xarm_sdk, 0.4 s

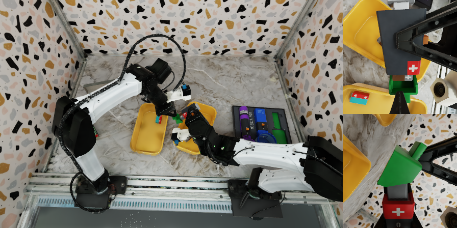R 257 -58 180, 93 22 -29, 14 52 84, 27. L 250 16 168, -13 -52 -85, -94 -21 27, 0. Camera -136 0 842, 50 3 -87, 3 -100 -2
right.set_servo_cartesian([257.4, -58.0, 179.6, 109.1, 27.1, 112.5])
right.set_gripper_position(239)
left.set_servo_cartesian([250.0, 15.9, 168.2, 162.1, -27.2, -69.1])
left.set_gripper_position(0)

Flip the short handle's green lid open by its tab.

right.set_servo_cartesian([257.9, -58.0, 181.2, 108.6, 26.9, 112.1])
right.set_gripper_position(120)
left.set_servo_cartesian([242.3, 26.9, 161.0, 161.5, -25.2, -68.5])
